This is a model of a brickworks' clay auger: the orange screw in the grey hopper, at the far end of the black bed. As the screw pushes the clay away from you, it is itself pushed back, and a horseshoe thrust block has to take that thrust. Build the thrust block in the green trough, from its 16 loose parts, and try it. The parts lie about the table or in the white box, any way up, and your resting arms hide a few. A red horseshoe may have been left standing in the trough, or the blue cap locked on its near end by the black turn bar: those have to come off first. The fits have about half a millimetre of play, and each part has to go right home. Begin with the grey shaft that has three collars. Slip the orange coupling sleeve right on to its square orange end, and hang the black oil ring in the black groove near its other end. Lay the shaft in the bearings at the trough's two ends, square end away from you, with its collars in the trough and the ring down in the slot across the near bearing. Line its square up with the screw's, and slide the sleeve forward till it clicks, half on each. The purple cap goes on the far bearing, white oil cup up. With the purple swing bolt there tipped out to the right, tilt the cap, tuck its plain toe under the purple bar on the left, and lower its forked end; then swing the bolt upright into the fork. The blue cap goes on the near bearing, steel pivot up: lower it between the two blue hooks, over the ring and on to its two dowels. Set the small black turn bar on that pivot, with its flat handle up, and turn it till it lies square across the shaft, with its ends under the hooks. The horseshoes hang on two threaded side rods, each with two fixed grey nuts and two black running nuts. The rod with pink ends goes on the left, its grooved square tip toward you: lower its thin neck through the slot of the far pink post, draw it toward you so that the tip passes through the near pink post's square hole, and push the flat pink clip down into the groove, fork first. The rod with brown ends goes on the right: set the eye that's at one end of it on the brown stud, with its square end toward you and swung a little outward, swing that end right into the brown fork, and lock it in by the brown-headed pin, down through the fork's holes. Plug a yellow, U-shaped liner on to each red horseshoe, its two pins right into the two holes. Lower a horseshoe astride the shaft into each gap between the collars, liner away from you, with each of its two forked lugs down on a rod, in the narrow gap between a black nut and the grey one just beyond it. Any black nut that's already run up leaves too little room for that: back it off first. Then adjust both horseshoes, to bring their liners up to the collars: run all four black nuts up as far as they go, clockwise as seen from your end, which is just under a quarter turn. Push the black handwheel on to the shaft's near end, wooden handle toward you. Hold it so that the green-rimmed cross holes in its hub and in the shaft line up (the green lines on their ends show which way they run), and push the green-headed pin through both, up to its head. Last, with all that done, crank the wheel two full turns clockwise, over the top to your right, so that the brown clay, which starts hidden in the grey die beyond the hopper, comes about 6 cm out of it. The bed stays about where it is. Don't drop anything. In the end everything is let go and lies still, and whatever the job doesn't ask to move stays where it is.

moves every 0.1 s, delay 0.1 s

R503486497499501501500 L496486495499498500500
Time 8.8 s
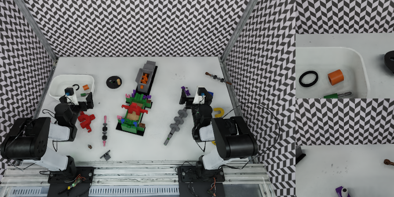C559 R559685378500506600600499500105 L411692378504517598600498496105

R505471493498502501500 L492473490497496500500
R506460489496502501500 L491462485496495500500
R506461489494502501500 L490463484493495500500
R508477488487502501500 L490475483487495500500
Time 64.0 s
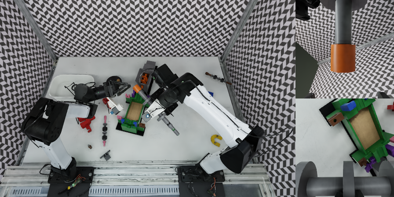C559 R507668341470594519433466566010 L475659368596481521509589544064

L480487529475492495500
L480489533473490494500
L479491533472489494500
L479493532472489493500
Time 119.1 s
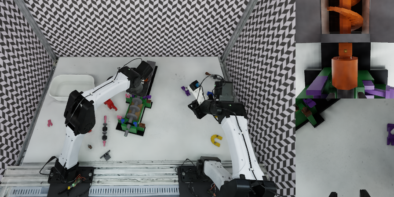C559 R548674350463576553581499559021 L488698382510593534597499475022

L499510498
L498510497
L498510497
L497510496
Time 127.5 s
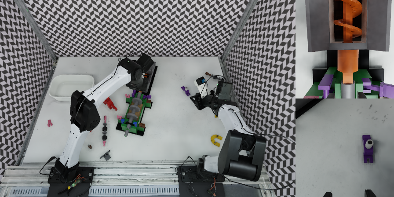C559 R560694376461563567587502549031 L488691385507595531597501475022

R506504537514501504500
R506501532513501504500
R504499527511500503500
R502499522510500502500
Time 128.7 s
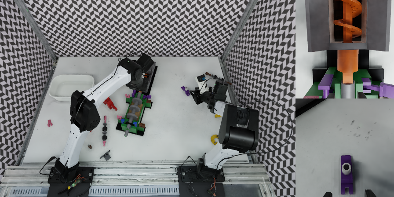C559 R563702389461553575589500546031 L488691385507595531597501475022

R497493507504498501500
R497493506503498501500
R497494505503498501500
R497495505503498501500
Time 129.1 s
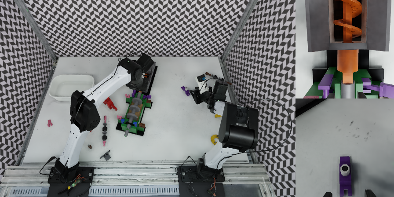C559 R563702390461552576589500546031 L488691385507595531597501475022

R497495505503498500500
R498495504
R498495503
R499496503
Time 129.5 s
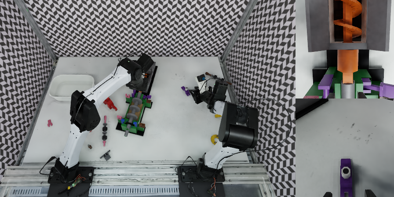C559 R562701391459550576588499547031 L488691385507595531597501475022

R499498501
hold
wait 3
R498507508500501499500
R495514517501502498500
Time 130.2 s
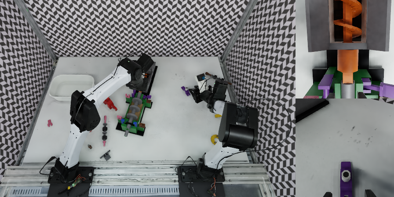C559 R561701392459550576587499548031 L488691385508595531597501475022

R493521521
R496522520500503499500
R500516517501504499500
R502510516502504499500
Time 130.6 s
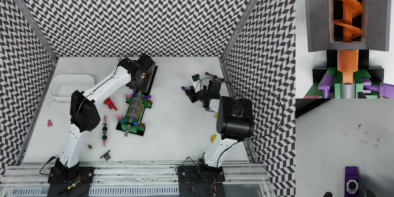C559 R557708396458551575587500550031 L488691385508595531597501475022

R502507514502504499500
R502508512502503499500
R503507509501503499500
R503508506500503499500
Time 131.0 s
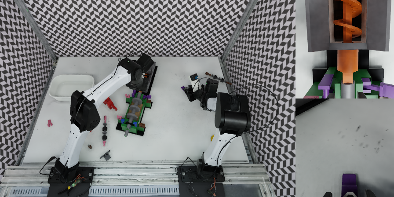C559 R556711399458550576587499549031 L488691385508595531597501475022

R502508504
R501510503499502500500
R501511502
R503508502
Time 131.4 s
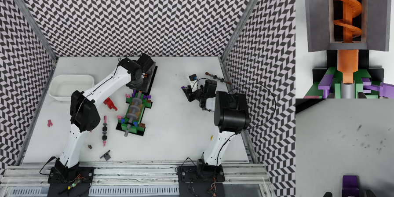C559 R556713400457550575587499550031 L488691385508595531597501475022

R503505502
R503502502
R503503501
R503503501
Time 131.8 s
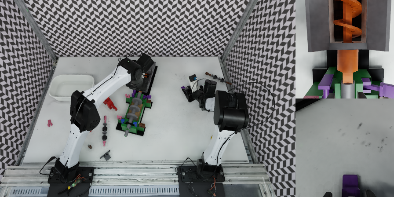C559 R556713400457550576587499550031 L488691385508595531597501475022

R503503501
R503503501
R502503500
R502502500
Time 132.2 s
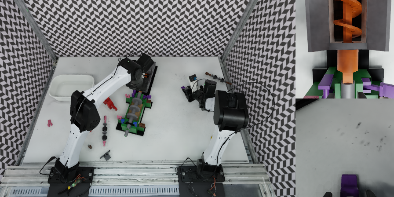C559 R556714400458550576588499548031 L488691385508595531597501475022

hold
hold
R500501500500500500468
R500501500500500500468
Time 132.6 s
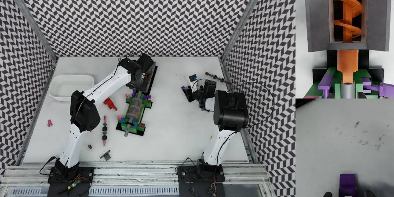C559 R556714400459550576588499548019 L488691385508595531597501475022

R500501499499500500482
R500500499499500500482
R500501499499500500482
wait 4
R500486499 L498490497504502497500
R500471498500500500490 L497480494508504495500
R495458496500498499490 L496476493511505494500
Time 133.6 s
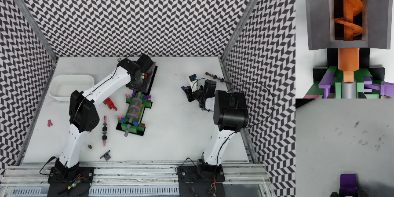C559 R556713400459552575588500548019 L486691382508595531596501474022

R490447495501496497490 L501473498513506492500
R488451497502495496490 L504481502512505493500
R483457493499493495490 L504490503510505495500
R480464489496492495490 L503495502509505495500
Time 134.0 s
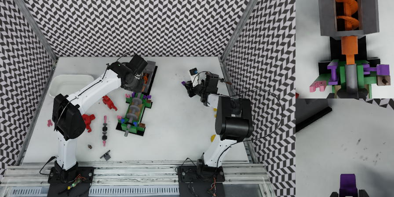C559 R552697400457552574586497552019 L485683379516590541595498468022

R477463486495491494490 L502495500509505496500
R483471488497493495490 L503493502508504496500
R482471487497492494490 L505490503509504495500
R479472485495491493490 L504491502509504495500
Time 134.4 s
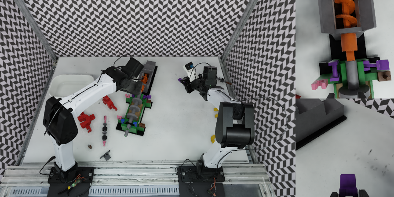C559 R546689398454556569582496558019 L484681378520587546593497465022

R474466484495490492490 L501493499509505495500
R480469487498492494490 L503494502507504496500
R478473485496491493490 L504492502508504495500
R475479482493489492490 L504493502509505494500
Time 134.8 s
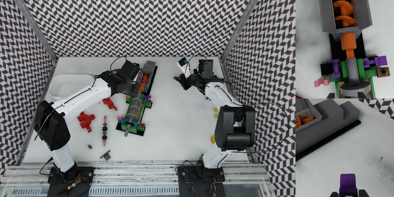C559 R539681395452562562576494565019 L482680376524583550592497461022

R472480482492488492490 L501496499509505495500
R466484481491485491490 L502493499510506494500
R466494478488485489490 L503491500512506493500
R473502480488487490490 L504493501510505493500
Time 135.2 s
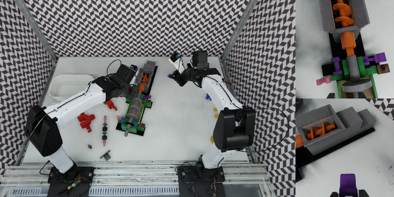C559 R525672392449570550564492577019 L480679372529578555590497456022

R471506477488486489490 L503494501511506493500
R471506477489485488490 L504494501512506493500
R474504481491487490490 L504495501510506494500
R471507480491486490490 L504494502511506493500
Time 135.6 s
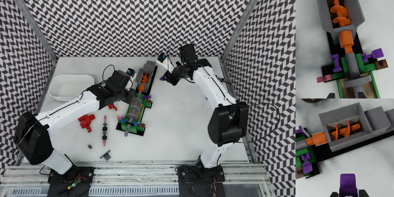C559 R515672388450578537552493585019 L478680369534573559588498452022

R471512480490486490490 L505494502512506492500
R473513483491487490490 L503496501510505493500
R470518483492487490490 L504496501510505493500
R471522483492488491490 L505494502511506493500
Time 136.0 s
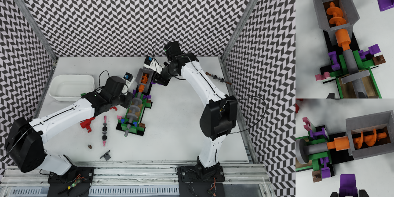C559 R503676383453585523538496592019 L478680367541566563585498447022

R469523485492488491490 L503497500511506493500
R471525489494489492490 L502497501511506493500
R477524493495491494490 L503496503511505493500
R483521495497493495490 L503495504510504493500
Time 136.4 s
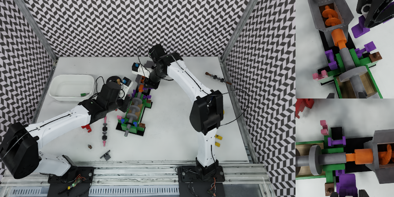C559 R493683380457589514529499596019 L476682364546561564582499443022

R487517497498495497490 L504495505509504494500
R490512498499496498490 L504494505508503495500
R491509500 L503496505507503495500
R492507502 L503499505506503495500
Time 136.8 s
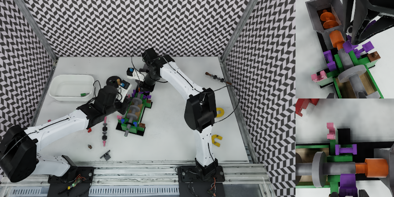C559 R490688379460591510525501597019 L476683363550556566580500440022

R492507503 L503501504506503496500
R491506504501500501490 L503501504505503496500
R491506504 L504500504505503496500
R490506504 L503499504505503496500
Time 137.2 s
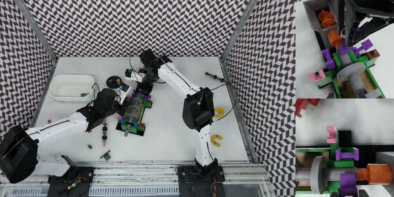C559 R488690380460591510525500597019 L476685362552554566579500438022

R492506504 L503499504505502496500
R494505503 L503497505505502497500
R496503503 L503495506504501497500
R497500503 L503494506504501497500
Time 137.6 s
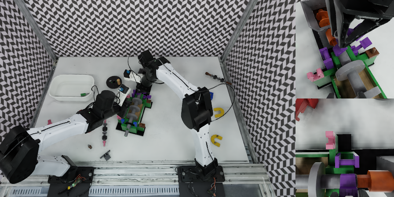C559 R487691380460591510525500597019 L476686362553552566578501437022

R497500502 L503495506503501497500
R497500502 L502496505502501497500
R497501501 L502498504
R498501501 L502500503
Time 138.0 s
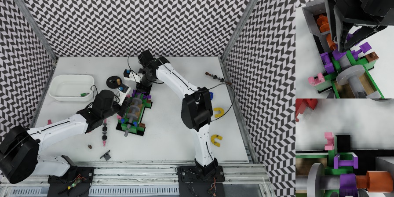C559 R486691381459591511525500597019 L477684363555549567577500437022

R498501500 L502502501
L501504501
L500505500
L500506500
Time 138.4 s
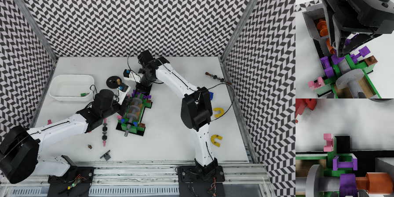C559 R486692381459591511525500597019 L477683363556548567577500436022

L499505500
L499503500
hold
hold
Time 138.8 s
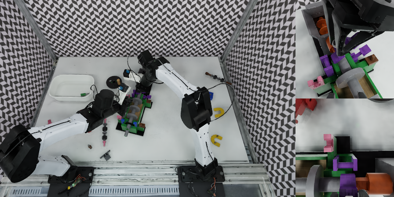C559 R486692381459591511525499597019 L477684364556549567577500436022

hold
R497502499
R495503499
R494504499
R496504499
R498502500
hold
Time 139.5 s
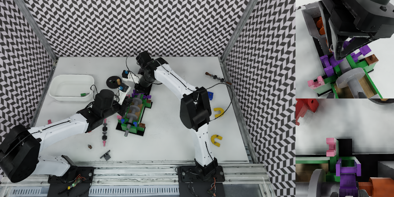C559 R484692381459591511525500597019 L477684364556549567577500436022

hold
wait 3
R499503500
R497505501
R497505501
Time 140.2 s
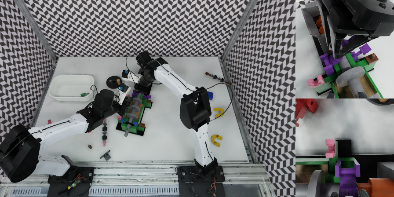C559 R484693381459590511525500597019 L477685363555550567577500436022

R495506501
R494505502
R494503502
R497498501501501504490
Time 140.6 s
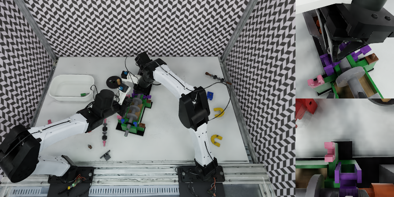C559 R482695381459590510525500597019 L477685363555550567577500436022

R499494500501501507490
R501491499501501509490
R504489497503500512490
R503489496503500515490
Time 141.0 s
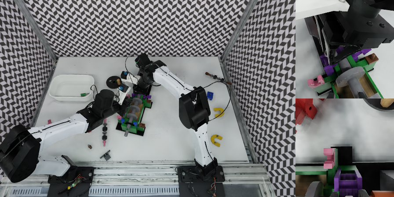C559 R481696381454588512525500597019 L477685363555550567577500436022

R503490496504499518490
R502489497504499519490
R503490497504499519490
R503490497505499519490
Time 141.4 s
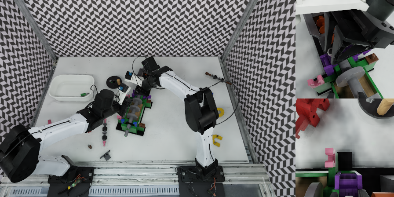C559 R482696381438577516525500597019 L477685363555550567577500436022

R503491496504499519490
R504491495504499519490
R504492495504499519490
R504493495504499519490
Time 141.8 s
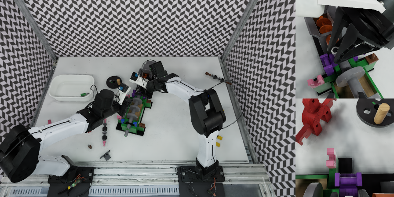C559 R483696381427565519525499597019 L477685363555550567577500436022

R503495496503499515490
R501498497502499512490
R501500498502500509490
R501503499502501507490
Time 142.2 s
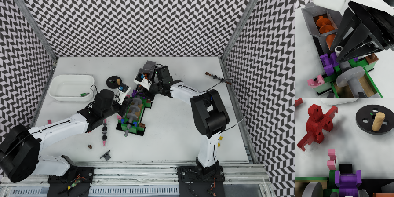C559 R484696381418553520525501597019 L477685363555550567577500436022

R501505500502501506490
R500500500500500500490
R500500500500500500490
hold
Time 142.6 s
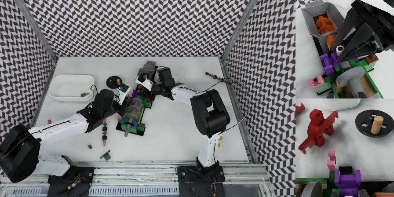C559 R485696381416551521525502597019 L477685363555550567577500436022

hold
hold
R500500500500500499514
R500500500500500499508
R500500500500500500506
